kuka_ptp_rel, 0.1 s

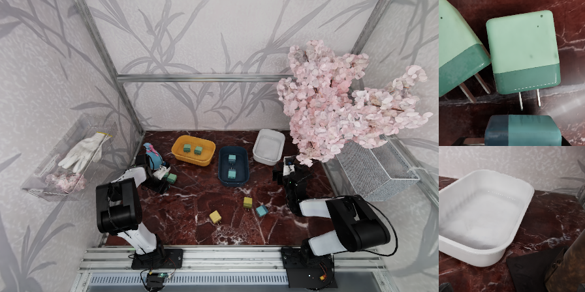R joints 12 86 19 50 17 -7, 378 -278 118, 95 -11 -28, -6 -98 20, 93. L joints 15 97 53 -34 12 39, 317 351 30, 24 -15 -96, -44 -90 3, 62. Camera -113 56 879, 64 0 -77, 0 -100 0

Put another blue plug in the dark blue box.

L: PTP_REL {A1 -2.81, A2 -0.94, A3 4.43, A4 -5.78, A5 -0.24, A6 -1.00}
L: GRIP(49.0)
